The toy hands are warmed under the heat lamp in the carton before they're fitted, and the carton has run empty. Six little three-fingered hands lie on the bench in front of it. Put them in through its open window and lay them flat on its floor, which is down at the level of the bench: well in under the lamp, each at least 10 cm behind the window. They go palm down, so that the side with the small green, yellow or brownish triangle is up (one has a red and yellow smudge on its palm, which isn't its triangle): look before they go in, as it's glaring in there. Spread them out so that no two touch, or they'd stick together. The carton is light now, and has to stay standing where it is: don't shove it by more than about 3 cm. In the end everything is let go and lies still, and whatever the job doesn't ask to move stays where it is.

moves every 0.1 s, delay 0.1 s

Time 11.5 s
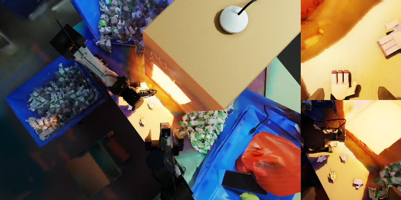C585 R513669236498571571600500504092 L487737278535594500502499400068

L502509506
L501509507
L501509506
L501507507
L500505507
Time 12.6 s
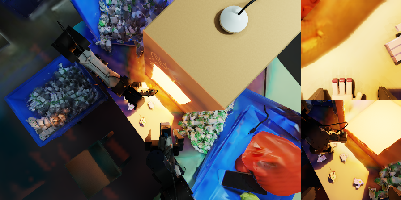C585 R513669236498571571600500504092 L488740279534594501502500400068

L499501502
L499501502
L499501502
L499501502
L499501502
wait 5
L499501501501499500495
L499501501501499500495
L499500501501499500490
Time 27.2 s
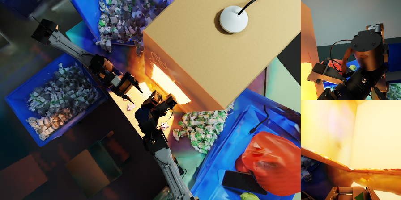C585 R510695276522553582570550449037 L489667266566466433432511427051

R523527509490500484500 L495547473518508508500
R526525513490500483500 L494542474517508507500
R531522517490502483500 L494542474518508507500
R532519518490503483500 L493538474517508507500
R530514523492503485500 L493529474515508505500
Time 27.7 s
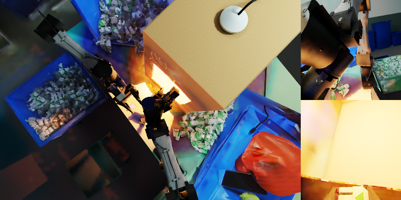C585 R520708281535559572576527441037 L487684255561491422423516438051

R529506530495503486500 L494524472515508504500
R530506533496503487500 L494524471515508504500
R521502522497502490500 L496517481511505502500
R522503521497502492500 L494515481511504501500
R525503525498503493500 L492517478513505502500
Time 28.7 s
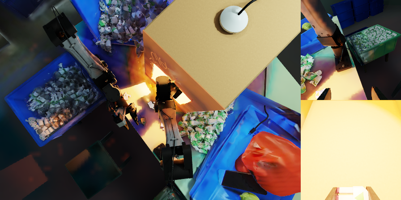C585 R540721298553562558573501432037 L481699235543525413410522462051

R519505527 L492511480511503500500
R512507531 L491512480512503499500
R508508537502498499500 L488515477514504500500
R510512543502499498500 L484518471516506500500
R510515539 L486515475514505499500
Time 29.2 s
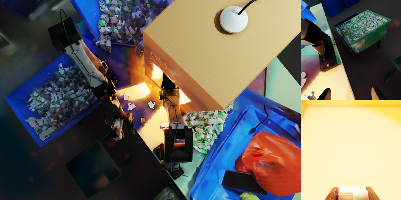C585 R547726310556561556571499430037 L475703224535541416407525474051

R510512534502499498500 L489513481512503499500
R509508530503498499500 L492511486509502498500
R508505525503498499500 L494510489508502498500
R506503519 L495510493507501499500
R503504513 L497508497505501499500
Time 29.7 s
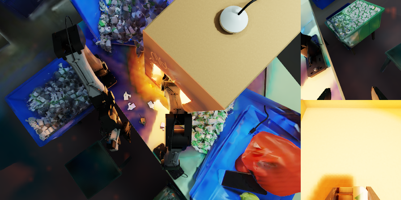C585 R550733321557560557571498430037 L471707216530551420405527482051

R502505510 L498507499503500499500
R502506508 L499507500503500499500
R502507507 L499507500503500499500
R502504506 L498507500503500499500
R502506505 L498507500503500499500
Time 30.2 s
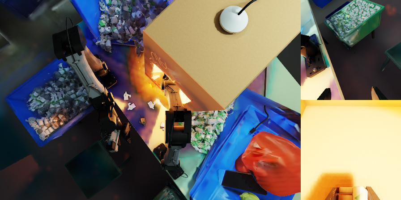C585 R550736322557559557572499430037 L470707215530552420406528482051

R502507505 L499505500
R502509504 L500503501
R502507503
R502504503
R502503503
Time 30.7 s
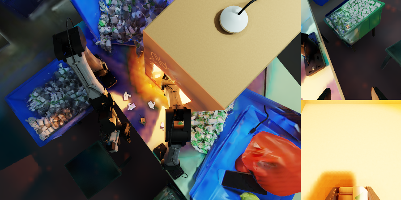C585 R550738323557559558572499430037 L470708215531554422406529483051

R502502503
R502502503
R502502502
R501501502
R500499502
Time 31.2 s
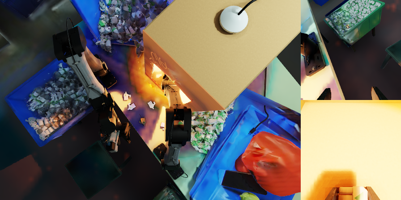C585 R551738323556559558572499431037 L470708215531554422406529483051

R500499502
R500499502
R500499502
R500498502
hold
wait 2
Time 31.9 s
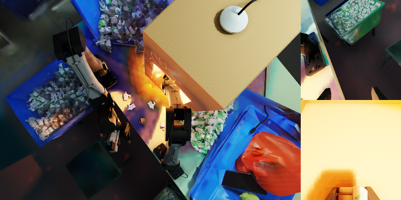C585 R551738324556559558573499431037 L470708215531554422406529483051

hold
hold
R500500499500500500515
R500500499500500500515
R500493499499500500509
R500487499
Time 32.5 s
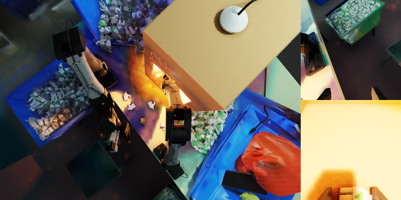C585 R551738323556559558573499431051 L470708215531554422406529483051

R500480500
R500474501 L500499500
R500472502503500500500
R500470502504500500500
R491467492505500500500 L502504512503500502500
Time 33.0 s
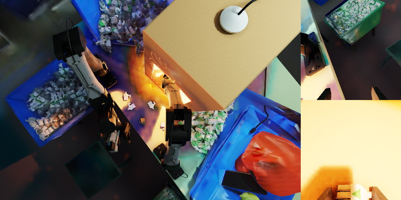C585 R551738322556562555573496431051 L470708215531554422406529483051

R483464482506501500500 L505509525505499504500
R485462468506502501500 L507510535506498504500
R488466459505502502500 L508512542506497505500
R494470454504503503500 L505520546508498506500
R498477467503503502500 L502518533506499505500
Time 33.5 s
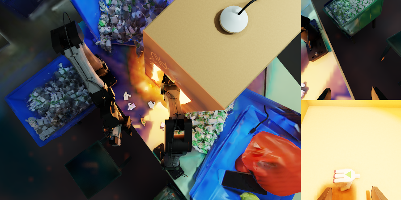C585 R548729314555561557573499431051 L472711226531562428405526482051

R490479469503503502500 L499517531505500505500
R483481465503503503500 L499520536506499507500
R477479458504503503500 L500523544508498508500
R481478468506503502500 L499518533505499506500
R479477471506503503500 L497518531505499506500
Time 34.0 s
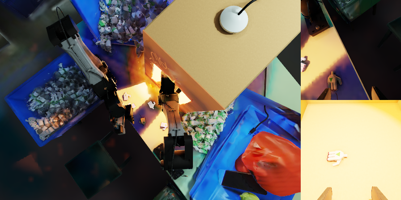C585 R543723302554562557572502430051 L474715239530570435405522480051

R475480470505503504500 L496521536506499507500
R468479467506503505500 L496524542507497508500
R475480474507503504500 L495519532505499506500
R476480475508503505500 L494519531505499506500
R475482473507503506500 L493522535506498508500
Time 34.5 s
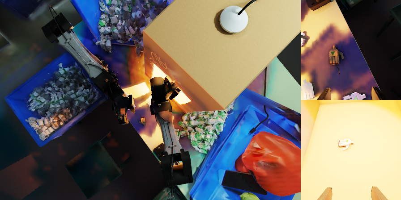C585 R532715294551562560572508431051 L475720252528577443404518477051

R469480470507502508500 L493525541507497509500
R476482476507503507500 L493520531504498507500
R477481476508503508500 L492519529504498507500
R476481474507503508500 L491519532505497508500
R471476471509502510500 L490522537506496509500
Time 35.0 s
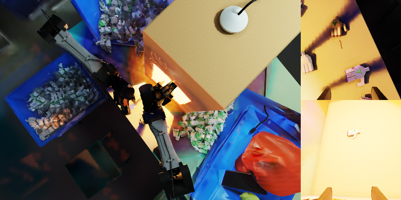C585 R521709287545563563571517432051 L475725265525584452405512472051

R478478478509502509500 L491518528504498507500
R481474479510502510508 L495516524504497507507
R482472476509502510508 L499515524504496509507
R478466474511501512500 L502514527505494510500
R483469481511502511500 L502510519503496508500
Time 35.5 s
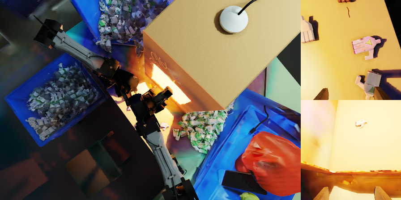C585 R510702278536564568570529435058 L475730278521590462407506464057

R485465482511502512507 L512502509501496505505
R486462480511501512507 L519500503500496504505
R483455478513499514500 L524499502500494504500
R487460483512500513500 L518501502500495503500
R489462481512500514508 L523498497500494501505
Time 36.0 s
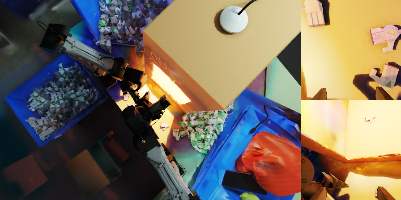C585 R503690271526561575567545440065 L480732282515594468409500459062

R490464477511499514508 L530496492500494500505
R489459472512498516500 L536496490500492501500
R493467480509499513500 L525499495500493501500
R494468480509499513507 L524500489500493501500
R494469477509498514507 L526499482500494501500
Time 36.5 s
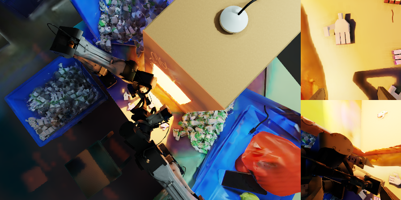C585 R499678263514555582560561449074 L491731278516594469411500454066

R494465473510497516500 L531499475501494501500
R497461473511497517500 L525499477501494500500
R499465475509497516500 L517501481501494500500
R500472478508497514500 L512501485501495500500
R500477481506498512500 L510502488500495501500
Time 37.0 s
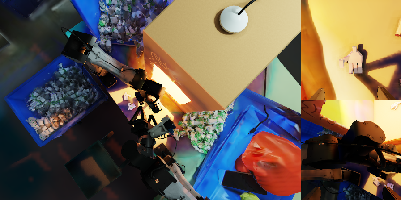C585 R496666254500548588551576459079 L501730269517594471413500451066

R500483485505499509500 L508502492500496501500
R501486488504499508500 L504503496500497500500
R503487489504500507500 L502503498
R504487489504500506500 L501503500
R504487489504500506500 L501503500
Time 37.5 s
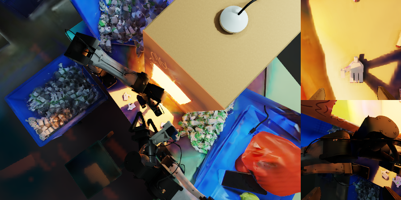C585 R495661250492543590545582464079 L503729266517594471414501450066

R504488490504500506500 L501503500
R504488490503500506500 L501503500
R504488490503500506500 L500503501
R504491493503500505500 L499503501
R505493494502501503500 L499503501
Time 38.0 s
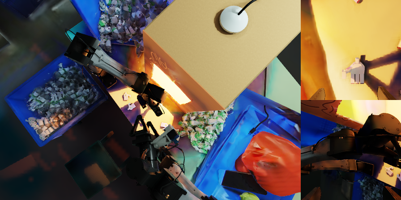C585 R495658247489541591541585467079 L504729266518594471414501449066

R504495496502501502500 L499503501
R504495496502501502500 L499502501
R504495496502501502500 L499502501
R504496496502501502500 L499502501
R503497497 L498502501
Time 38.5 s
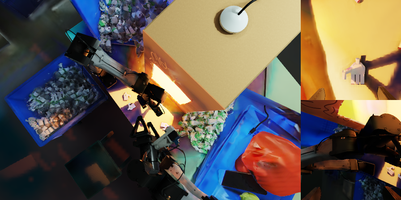C585 R496657247488540591540586468079 L504730266518594471414501448066

R502498498 L498502501
L498501501
L498502501
L498501501
L498501501
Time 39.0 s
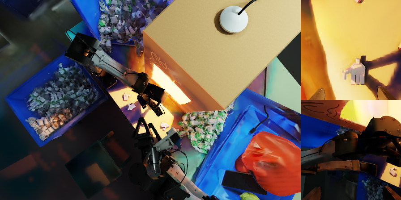C585 R497655246489538592538587469079 L504730266518594471414501448066

hold
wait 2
L500506497
L501512494500499500500
L501517493
L499518495
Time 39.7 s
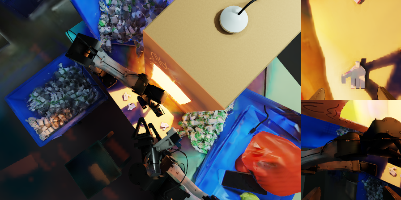C585 R497656246489538592538587469079 L504732265519594471414501448066

L499514497
L500511497
L501509497
L501510497
L500508498
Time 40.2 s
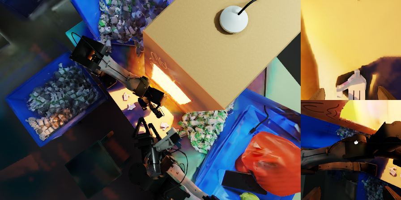C585 R497656246489538592538587469079 L504737264519594471415501448066

L500508498
L500508498
L500507498
L500505499
L500503499
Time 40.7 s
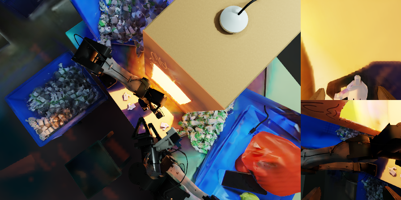C585 R497656246489538592538587469079 L504740263518594472415501447066

hold
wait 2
L500501500500500501495
L500501500500500501495
L500500500500500500490
L501500500500500500490
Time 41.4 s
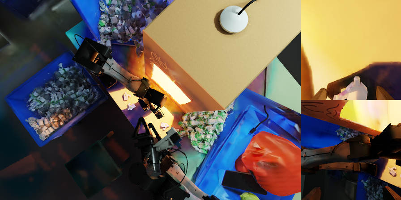C585 R497656246489538592538587469079 L504740263518594472415500447060

L500500500500500500490
L500500500500500500490
L500500501500500500490
L500500500500500500490
L500500501500500501490
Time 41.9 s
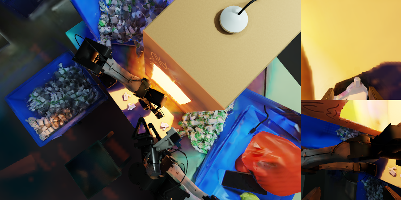C585 R497656246489538592538587469079 L504740263518594471415500447042

L500500501501500500490
L500500500500500500490
L500500501500500500490
L500500501500500501495
L500495501500500501495
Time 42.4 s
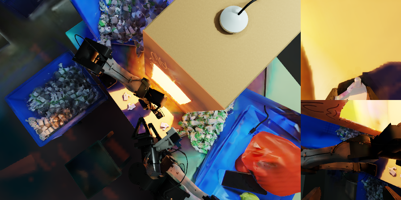C585 R497656246489538592538587469079 L504740263518594471415501447036

L500488500500500500495
L504476498498499498505
L509464496496498494500
L520457490490495486500
L530452485484493480500
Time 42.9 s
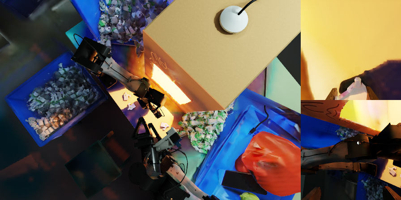C585 R497656246489538592538587469079 L502738264516595473415499447036

L531454486482491478500
L522462491483491482500
L517466494483491484500
L518464495482491484500
L517461497482491484500
